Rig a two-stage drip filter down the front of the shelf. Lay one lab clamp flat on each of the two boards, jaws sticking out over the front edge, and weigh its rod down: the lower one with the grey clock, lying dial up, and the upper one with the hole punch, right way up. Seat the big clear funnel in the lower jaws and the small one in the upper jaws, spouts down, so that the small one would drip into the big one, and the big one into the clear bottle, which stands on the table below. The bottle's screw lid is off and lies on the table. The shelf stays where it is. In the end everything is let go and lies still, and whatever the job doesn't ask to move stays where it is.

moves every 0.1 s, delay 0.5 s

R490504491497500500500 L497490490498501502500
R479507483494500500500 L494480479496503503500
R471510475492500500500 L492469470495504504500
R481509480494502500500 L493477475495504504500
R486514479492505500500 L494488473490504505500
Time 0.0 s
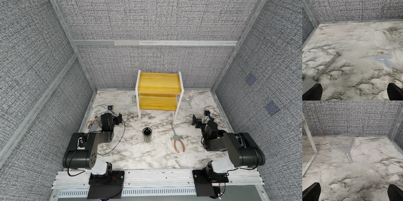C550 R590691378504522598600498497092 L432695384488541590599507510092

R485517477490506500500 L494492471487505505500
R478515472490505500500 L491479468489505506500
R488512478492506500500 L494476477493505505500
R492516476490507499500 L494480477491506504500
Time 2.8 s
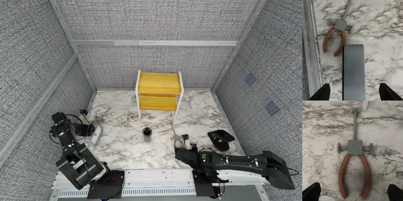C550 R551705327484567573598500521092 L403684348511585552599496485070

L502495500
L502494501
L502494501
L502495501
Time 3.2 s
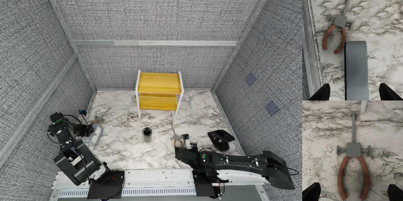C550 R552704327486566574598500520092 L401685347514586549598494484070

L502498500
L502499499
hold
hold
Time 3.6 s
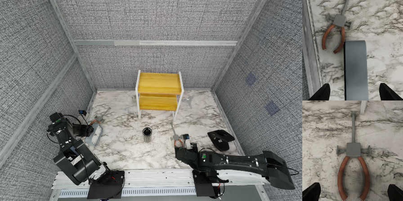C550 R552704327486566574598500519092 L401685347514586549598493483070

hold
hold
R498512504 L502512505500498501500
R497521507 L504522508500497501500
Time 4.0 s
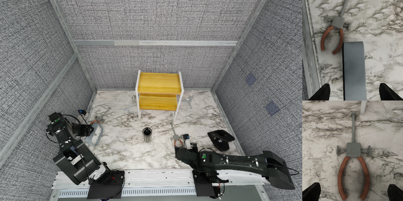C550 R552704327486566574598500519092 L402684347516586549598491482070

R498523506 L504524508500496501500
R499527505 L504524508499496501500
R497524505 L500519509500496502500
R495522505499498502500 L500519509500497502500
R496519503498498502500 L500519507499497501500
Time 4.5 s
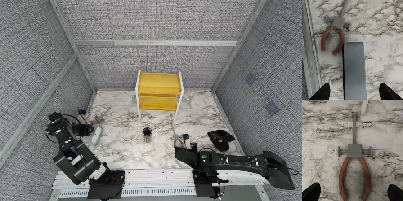C550 R551703328485565574598501520092 L402684347516585549598491482070

R496517502498498502500 L500517506499497501500
R498515501498498502500 L500516505499498502500
R500517500498498501500 L501515505
R501517499 L501516504
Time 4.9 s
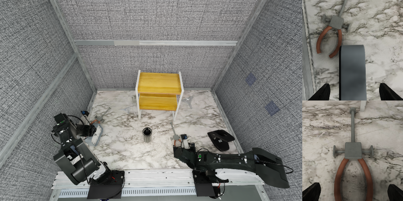C550 R551710331487565575598498518092 L404690349516585550598491484070

R501516500 L501516504
R501514499 L501515503
R501512498 L501512502
R502510497 L501509500
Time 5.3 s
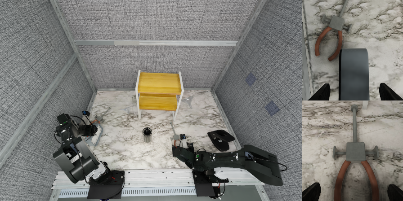C550 R550714332486565575598499518092 L404693351515585551599491485070

R503509496 L501509499
R505510496497498499500 L501509498
R506510495497498499500 L501507498
R506510495497499499500 L500504500
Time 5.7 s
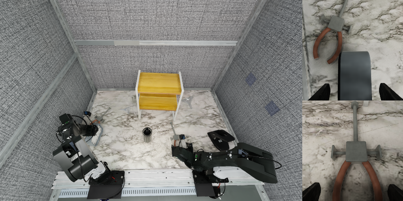C550 R549716333486564575598500518092 L404696353515585551599491485070

R504508496 L499501500
R501504498 L500501500
R501503499
R501502499
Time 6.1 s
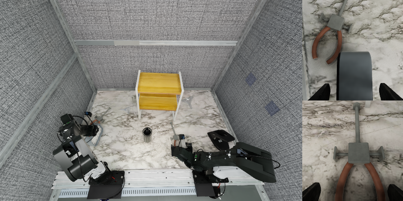C550 R548716333485564575598501519092 L404697353514585550599492486070

hold
hold
hold
hold
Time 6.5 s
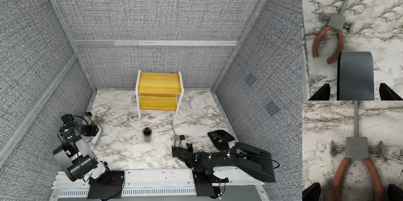C550 R549718332485566574598501520092 L404698353513586550599493487070

R500500500500500500460 L500500500500500499460
R500499500500500500460 L500500500500500499460
R500500500500500500460 L500500500500500499460
R500500500500500500460 L500499500500500500460
R500500500500500500460 L501499500500500500460
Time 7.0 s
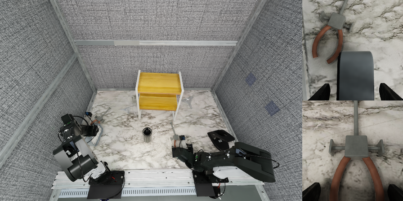C550 R550719332485566574598500520092 L404698353513586550599493487070

R500499500500500500460 L500499500500500500460
R499476499500499500490 L501479501500499499490
R497453497 L503458503500499498490
R489444492501495500490 L506455510501497494490
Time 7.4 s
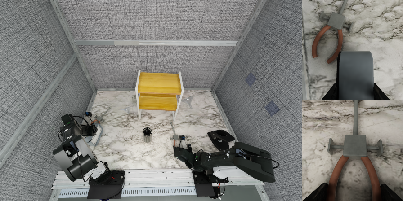C550 R550719332485566574598500520070 L404698353513586550599492487045

R484448488501492499490 L508458519504496493490
R487464481499490494490 L514470520504494489490
R496479486499494493490 L515480515503495489490
R492474487501494496490 L514481518504494488490
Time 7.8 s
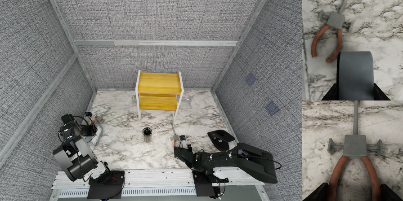C550 R550716332484566573598501520070 L405697352514586549599491487045

R486466487502493499490 L513479523505494488490
R479457485503491501490 L515476529507493486490
R482461490503494503490 L512477526507494489490
R483462490503494503490 L512476526507494488490
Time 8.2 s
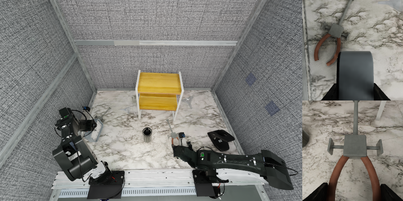C550 R543701328476566571595503530070 L406688356517585549598485491045

R484462488503493501490 L511475529508493488490
R479456485503490502490 L512473534509493487490
R482461490504493503490 L510475529509495489490
R483464490503493502490 L511474530509495488490
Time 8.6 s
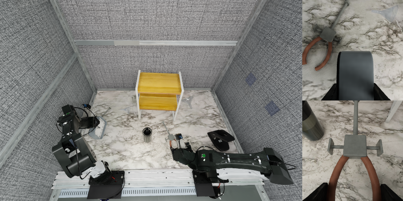C550 R540696323472568568592500539070 L410687360523584549597475497045

R482464488503492500490 L511473532510495487490
R477457485503490501490 L514471536510495485490
R482464490503492502490 L510473530510496489490
R481465495503494502490 L512470535510496486490
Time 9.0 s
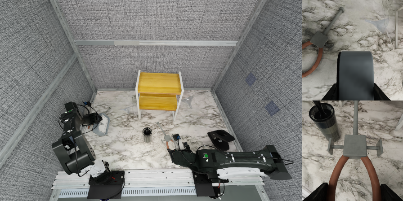C550 R533685318463567564587503548070 L414685366530580552592462505045

R479466498503495501490 L516468540511496482490
R481470499502495501490 L514470536511497485490
R480470508502499503490 L516468539512498483490
R481474517502503503490 L516465542512498480490
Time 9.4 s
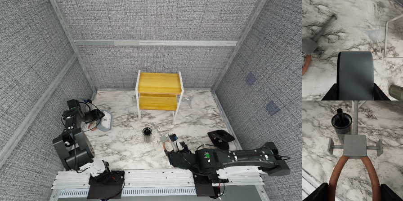C550 R526676313457566561583503556070 L417683372537575555586451510045

R480478531502509503490 L518464547513499478490
R482482539502513504490 L519463547513500478490
R485484536502512505490 L516463539513501481490
R485485537502513507490 L515462537514502482490
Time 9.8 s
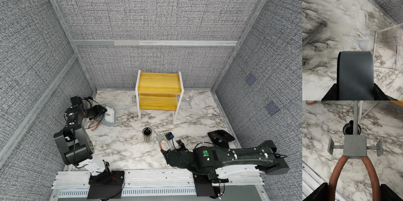C550 R521669312455566560580502559070 L421681380544568558578438514045

R484485540502514508490 L514462536514502482490
R483485544503516508490 L515462537514503482490
R483486546503517508490 L516461536514504482490
R483485546504518509490 L517459534514505482490
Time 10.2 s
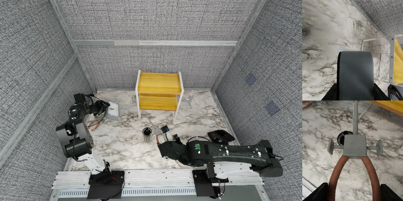C550 R517668321463568564586499551070 L425679390554557562563424515045

R485484546505518509490 L517458532514506483490
R484485547506516508490 L519458529513508484490
R483486548507514506490 L520458527512509484490
R482487550508512505490 L522458524512510485490
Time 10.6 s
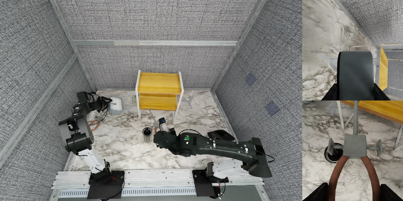C550 R515669334474568568593499537070 L429677399561545565549414514045

R480487549509508503490 L523458520511511486490
R480486545509505502490 L522459516511512487490
R481485540509502502490 L519461513510512489490
R483484534509501501490 L516463510510511492490
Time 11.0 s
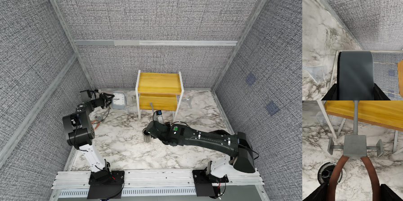C550 R510671346483569570598501522070 L433675407569532565533406511045

R485483528509501502490 L514466508510509494490
R489482520508501502490 L514467506510509494490
R493481514507501502490 L515469506509509495490
R495481512507501503490 L514470507509509495490
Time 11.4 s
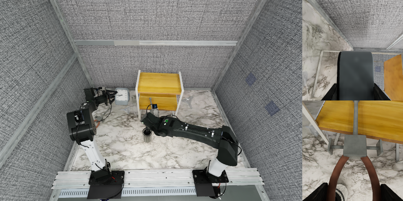C550 R505674359489568572599500515070 L439672413577520560519402509045

R496481511507501503490 L513470506510509496490
R497482511507502503490 L512470505510508496490
R497482510506502503490 L511471504509508497490
R498484509505502502490 L511472504509507497490
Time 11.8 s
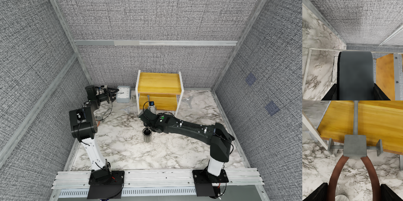C550 R502675365489567574599499515070 L442669415582513555511401508045

R498487507504502502490 L509473504510506498490
R500494504 L507475503510504499490
R500500501 L505477502510503500490
R500503499 L503477501510502501490
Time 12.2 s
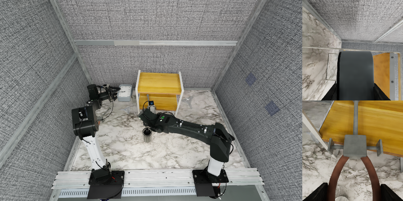C550 R501674366489565575599499516070 L445667417586508550505400508045

R500503499 L503478501510502502490
L503480501509502502490
L503482502508502502490
L502486501506501502490
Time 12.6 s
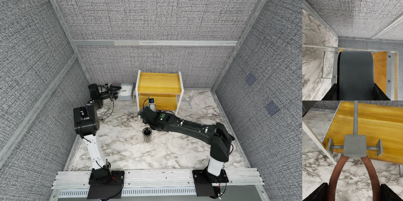C550 R501670368488562578599501514070 L447666418588504547501400508045

L501492500503500501490
L500497500
L499498500
L499498500
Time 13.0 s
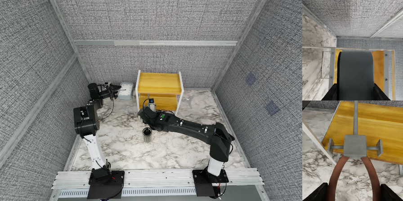C550 R501670368489562578599501514070 L448664418589503546501400504045

hold
hold
hold
hold
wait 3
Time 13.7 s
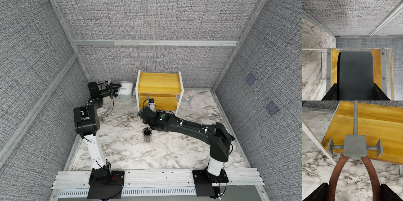C550 R501670368489562578599501514070 L448661418589502545502400500045

hold
R501505508498498499490
R502508514496497499490
R502510519494497499490 L500498499
R499508516495497500490 L500498499
R495505511497496501490 L500498499
R493504506498495501490
